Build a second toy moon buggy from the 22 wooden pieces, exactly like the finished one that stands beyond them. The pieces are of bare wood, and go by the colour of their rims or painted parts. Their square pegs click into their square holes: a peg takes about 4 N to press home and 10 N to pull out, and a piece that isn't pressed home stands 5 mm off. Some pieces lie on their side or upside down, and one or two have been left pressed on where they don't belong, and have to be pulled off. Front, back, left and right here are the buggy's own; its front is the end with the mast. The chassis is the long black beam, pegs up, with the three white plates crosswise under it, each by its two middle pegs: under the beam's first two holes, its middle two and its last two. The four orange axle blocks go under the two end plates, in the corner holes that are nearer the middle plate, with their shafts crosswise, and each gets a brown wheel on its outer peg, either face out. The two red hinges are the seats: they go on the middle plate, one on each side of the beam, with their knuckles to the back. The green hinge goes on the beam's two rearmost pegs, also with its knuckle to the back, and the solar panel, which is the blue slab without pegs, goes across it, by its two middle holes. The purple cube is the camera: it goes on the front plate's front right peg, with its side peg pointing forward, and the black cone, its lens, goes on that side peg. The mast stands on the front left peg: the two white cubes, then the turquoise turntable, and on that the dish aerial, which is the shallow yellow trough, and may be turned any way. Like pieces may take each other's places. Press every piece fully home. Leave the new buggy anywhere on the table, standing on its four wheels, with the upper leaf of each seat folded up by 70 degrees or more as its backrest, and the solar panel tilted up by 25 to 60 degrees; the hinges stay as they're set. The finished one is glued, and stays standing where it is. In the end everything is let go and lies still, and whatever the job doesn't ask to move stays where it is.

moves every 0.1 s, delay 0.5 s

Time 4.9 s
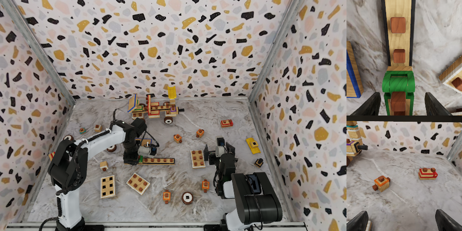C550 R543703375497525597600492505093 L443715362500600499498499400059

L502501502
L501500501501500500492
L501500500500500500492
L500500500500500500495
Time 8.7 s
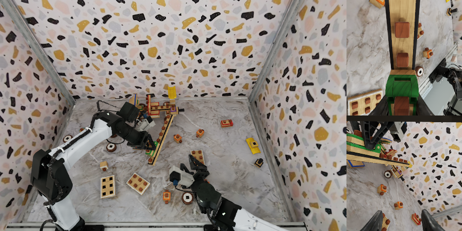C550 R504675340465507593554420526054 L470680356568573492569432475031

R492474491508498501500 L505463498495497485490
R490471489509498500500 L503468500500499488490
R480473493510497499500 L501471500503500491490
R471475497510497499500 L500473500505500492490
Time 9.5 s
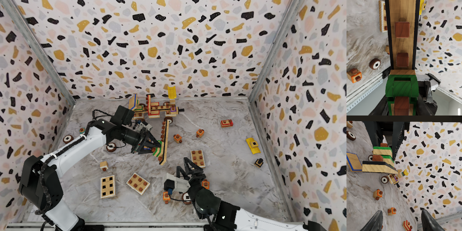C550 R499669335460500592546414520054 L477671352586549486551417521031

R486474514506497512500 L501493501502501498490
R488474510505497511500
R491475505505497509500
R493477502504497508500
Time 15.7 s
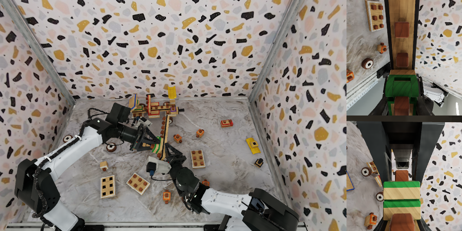C550 R483669354459495591546413516031 L476664352589544487545413518031

R575573515485537472490 L481458509507495492490
R575573515485537472490 L481458509507495492490
R575573515485537472490 L481458508507495492490
R575572515485537472490 L481458509507495492490
R575572515485537472490 L481458509507495492490
R575573515485537472490 L481458509507495492490
R575573515485537472490 L481458509507495492490
R575573515485537472490 L479457510507494493490
R575573515485537472490 L477457512508493493490
R575573515485537472490 L475456513508492493490
R575573515485537472490 L474456514509492493490
R575573515485537472490 L474456514509492493490
R575572515485537472490 L474456514509492493490
R575573515485537472490 L474456513509492493490
R575573515485537472490 L475456513509492493490
R575572515485537472490 L475456513509492493490
R575572515485537472490 L475456513509492493490
R575573514485537472490 L474456514509492493490
R575573515485537472490 L475456513509492493490
R575572515485537472490 L473454513509492493490
R575572514485537472490 L472453513510492493490
R575573514485537472490 L472452513510492493490
R575573514485537472490 L471451512511492493490
R575572514485537472490 L471451512511492493490
R575572514485537472490 L472451512511492493490
R550548506490524480490 L487461499508498494490
R516509501499509494490 L503487489501503497490
R500490501504501502490 L505502490497504499490
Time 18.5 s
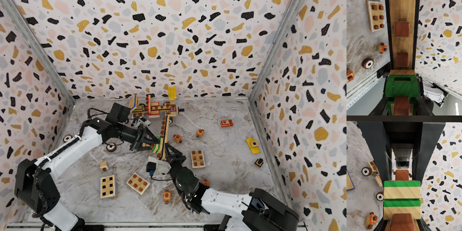C550 R483669354459496591545412517031 L476664352589544487545413518031

R494488501504498505490 L504503491496503499490
R492489501503497505490 L503504492496503499490
R492490500503497505490 L502504495497502499490
R493492500502497504490 L501504497
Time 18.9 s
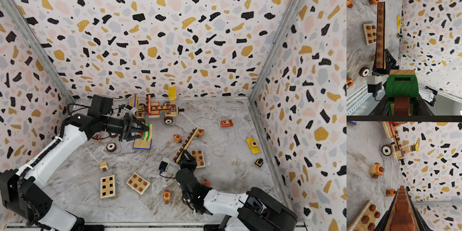C550 R505690357495519598524405520031 L467650359592539503539408510031

R494494500502497503490 L500504498
R495496500501498502490 L500503499
R496498500 L500502500
R497499500
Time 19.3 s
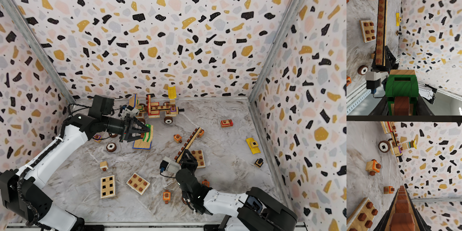C550 R505689358496517598525405517031 L468650357592538500538408511031

hold
hold
hold
hold
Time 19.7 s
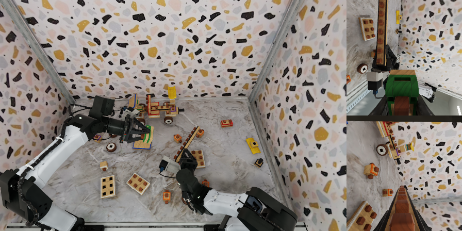C550 R504688358494515599527405516031 L468651356592538499538408512031

R498489503499500500490 L493496494500500501490
R497479505498500499490 L485493486501500502490
R503468513487499496490 L482491473502498513490
R512465520477498492490 L480488462505498523490
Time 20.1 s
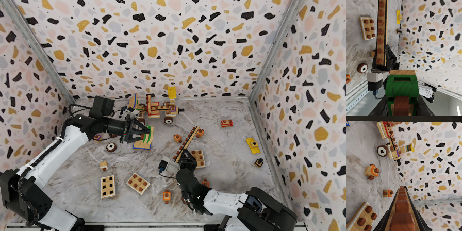C550 R503688357493515599527405516031 L468651356592538499538408513031

R530483513462499489490 L489491468509496534490
R543513499449499487490 L498498477513497541490
R549543475439499489490 L500513489514496543490
R554553457435501493490 L497527502513493544490
R551548441437504500490 L494538512511492543490
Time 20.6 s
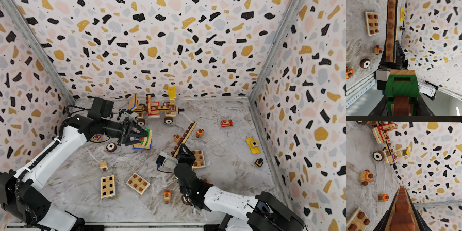C550 R502673363492518598529406520031 L465651351589546498546412515031

R545540431441507504490 L495537517512493540490
R535533426448508507490 L498540520511494535490
R528527427453509508490 L500544522510495532490
R522523433460509507490 L503558525505496530490
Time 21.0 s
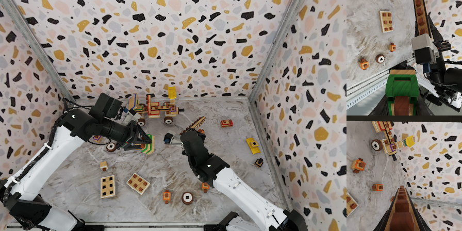C550 R515666366496553585527419552031 L471648342569572503572431502031

R517519440466508507490 L507568527502497527490
R511520452473506505490 L507577526499497524490
R508520462479505504490 L505581524497498521490
R505516472484503502490 L503577520497498517490
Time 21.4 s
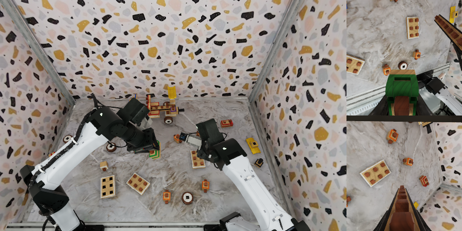C550 R527670352496584554537451579031 L476662344541591509591459498031

R504513478488502501490 L499576515496498515490
R504512481489502500490 L496566510497498513490
R505512482490502500490 L494556507498499512490
R505511483490502499490 L493540506500499509490
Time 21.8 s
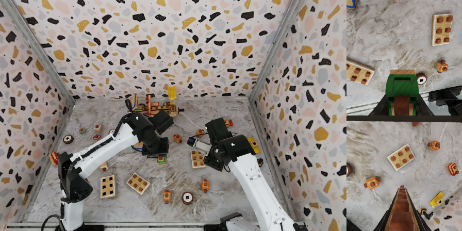C550 R530673341493593535545472585031 L481687349518598503598482499031

R505511484491502499490 L492529505502499507490
R504511485492501499490 L491519505502499507490
R503509489494501499490 L491513505503499506490
R502506493496500499490 L491511505503499506490
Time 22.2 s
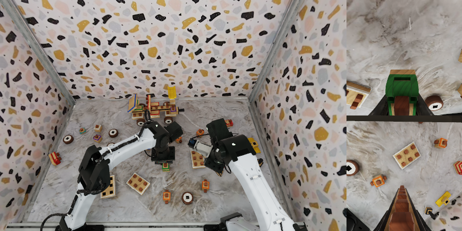C550 R530674340492594533546474585031 L483710351507600495600493501031

R501502497 L490510503502499506490
L489509502502499507490
L489508502502499507490
L488508502501500507490
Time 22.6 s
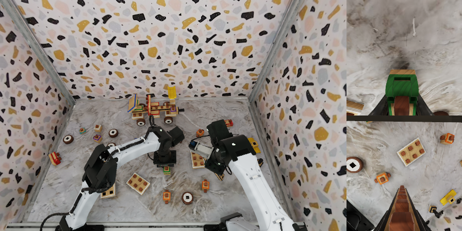C550 R531676336493596527547480586031 L484717352506600495600494501031

L487508502501500507490
L487507501501499508490
L487507501501499508490
L487507501501499508490
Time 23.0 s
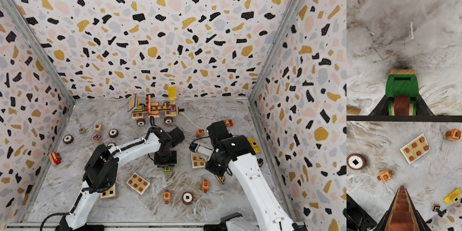C550 R531677335493597525547481586031 L484718352507600496600493501031

L488506501501500507490
L491503500500500505490
L494500500
L496500500
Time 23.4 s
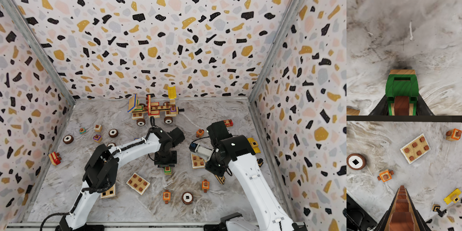C550 R531677335493597525547481586031 L484718353507600496600493501031

hold
hold
hold
L500500499500500500515
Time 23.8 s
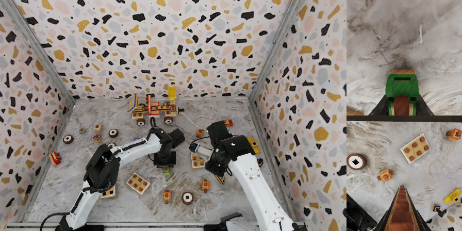C550 R531677335493597525547481586031 L482719353502600497600498501031

L500500499500500500515
L500500500500500500514
hold
L502499501
L503499501
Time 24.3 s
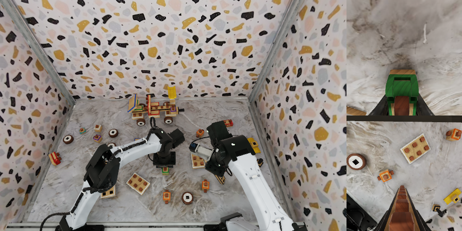C550 R531677335493597525547481586031 L481720353501600497600499501031

L503499501
L502488502
L502478503
L504456504503500496500
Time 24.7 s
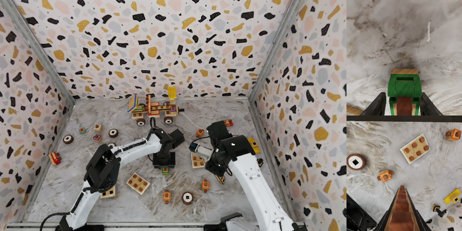C550 R531677336493597525547481586031 L481720352500600496600500501045

L506438505504500494500
L504420503507500491500
L502404501510500488500
R499489502503500502490 L495395499510493482500
R497478505505500503490 L490391500509486477500
R486460518514499510490 L485401502504476471514
R474444529522497516490 L483411505500468467514
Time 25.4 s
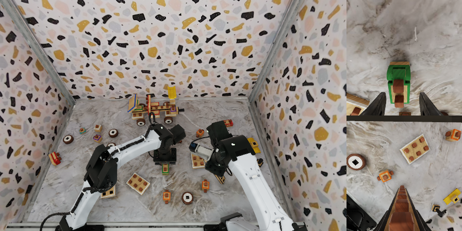C550 R531677336493597525547481586031 L484708355504600500600496501045

R455445544528493526490 L483426506495464464508
R441449555533489532490 L486437505491463462500
R431455557536484537490 L490444505489466461500
R425459555537480540490 L493445506489468461500
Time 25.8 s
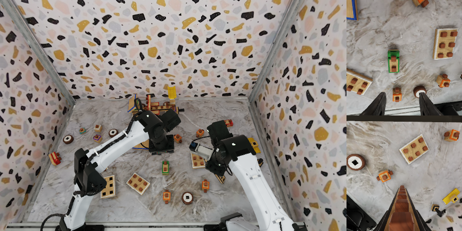C550 R531673337491595529547478585031 L482678355521597511597478510051

R424460542538474540490 L497450504491474464500
R426453531541471540490 L499454502494479467500
R434449513543469538490 L502462500496486473500
R442445498544468535490 L503467501498490477500
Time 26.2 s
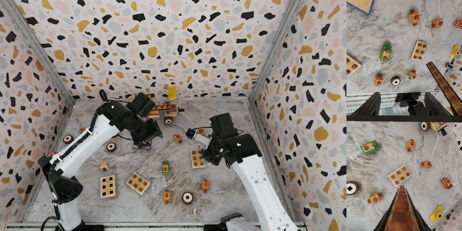C550 R519662350468580551548467582031 L473661358543588517575454547059

R455447485542470530490 L505480502500493481500
R465451477539473526490 L505494502501495483500
R476460477532479520490 L508498503503497487500
R483468479526484515490 L513494506505499488500
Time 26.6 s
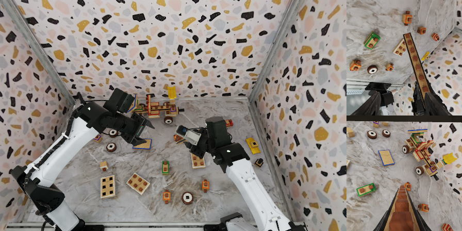C550 R501665360434550557541461582031 L468652358559578523547445569059

R489469485519489511490 L514483508507501489500
R492472490514493508490 L511480505507502490500
R494475493510495506490 L509480502506502491500
R495480494507497505490 L508482501506502492500
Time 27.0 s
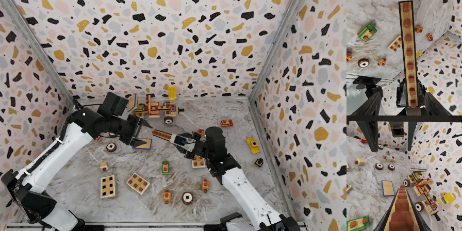C550 R490663357414518548533447578031 L468656357563574523536446576059

R496484495505497504490 L507483500505502493500
R496486495505498504490 L506484499505502493500
R497488496504498503490 L505484499505502494500
R498491497503499502490 L503487498504502496500
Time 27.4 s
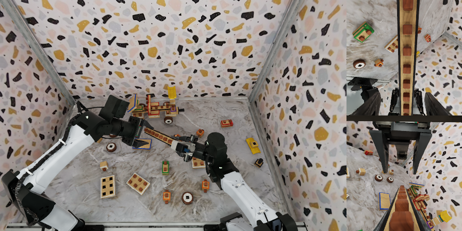C550 R489659354410507543531440574031 L469656359565571525533443576059

R500494499 L502491499502501497500
R500497500 L501497500
hold
hold
